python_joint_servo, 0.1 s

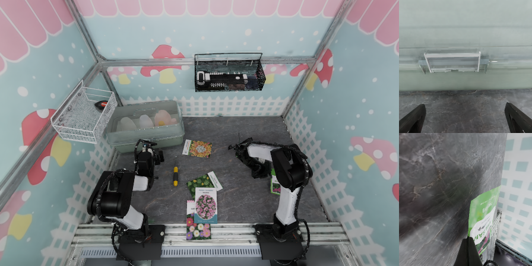R joints 21 113 66 -73 39 42, 255 -323 53, -15 -74 -66, -12 -65 75, 0. L joints -4 90 21 48 -11 -3, 387 319 92, 92 16 -36, 16 -99 -1, 96. Camera -123 55 881, 63 -1 -78, -1 -100 1
right.servo_j([0.362, 1.978, 1.152, -1.269, 0.687, 0.734])
right.gripper.move(0.000)
left.servo_j([-0.064, 1.568, 0.366, 0.833, -0.200, -0.061])
left.gripper.move(0.096)

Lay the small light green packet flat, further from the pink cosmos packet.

right.servo_j([0.356, 1.962, 1.151, -1.272, 0.674, 0.726])
